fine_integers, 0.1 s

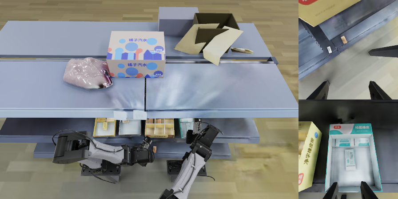R 179 -270 91, 70 0 -71, 0 -100 0, 34. L 79 1 -2, 37 -33 -87, -56 -82 7, 62. Camera -169 -17 971, 54 -1 -84, 0 -100 1
17922,-27030,9064,-29063,48,-11897,3445,7944,138,-216,27224,-8110,6859,6203

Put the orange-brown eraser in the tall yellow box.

17906,-27022,9049,-29046,48,-11898,3442,6639,-3113,-2984,26488,-8859,6535,6308
